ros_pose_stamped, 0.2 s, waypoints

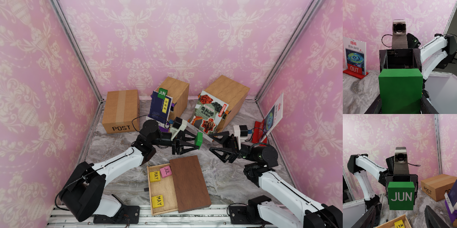R 200 -97 320, 18 96 22, 97 -14 -20, 64. L 208 -35 305, -14 -99 4, -97 15 19, 46. Camera -122 61 885, 63 0 -77, 0 -100 0
right_pose: {position: {x: 0.2003, y: -0.0965, z: 0.3199}, orientation: {x: -0.520, y: -0.347, z: -0.546, w: 0.558}}
right_gripper: {position: 0.0643}
left_pose: {position: {x: 0.2079, y: -0.0354, z: 0.3051}, orientation: {x: 0.500, y: -0.478, z: 0.418, w: 0.588}}
left_gripper: {position: 0.0459}

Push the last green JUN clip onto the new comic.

right_pose: {position: {x: 0.2022, y: -0.0903, z: 0.3194}, orientation: {x: -0.521, y: -0.343, z: -0.548, w: 0.558}}
right_gripper: {position: 0.0653}
left_pose: {position: {x: 0.2082, y: -0.0353, z: 0.3025}, orientation: {x: 0.504, y: -0.477, z: 0.416, w: 0.588}}
left_gripper: {position: 0.0003}
